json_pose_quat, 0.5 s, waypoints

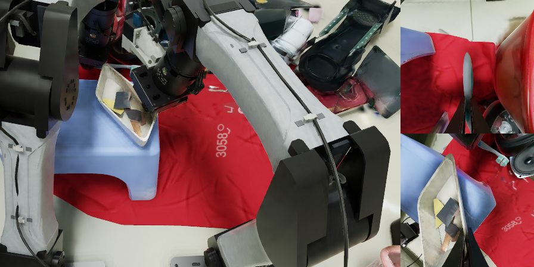R 249 -19 176, 12 33 -94, 54 -81 -22, 7. L 421 103 74, 8 23 -97, 99 -12 6, 10. Camera -117 -3 711, 50 -15 -85, -8 -99 13
{"right": {"position": [0.249, -0.019, 0.176], "rotation": [0.144, -0.947, -0.268, -0.102], "gripper": 0.007}, "left": {"position": [0.421, 0.103, 0.074], "rotation": [0.058, -0.740, -0.662, -0.109], "gripper": 0.010}}

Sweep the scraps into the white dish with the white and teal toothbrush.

{"right": {"position": [0.245, -0.017, 0.170], "rotation": [0.146, -0.945, -0.278, -0.094], "gripper": 0.020}, "left": {"position": [0.408, 0.105, 0.022], "rotation": [0.086, -0.739, -0.663, -0.084], "gripper": 0.000}}
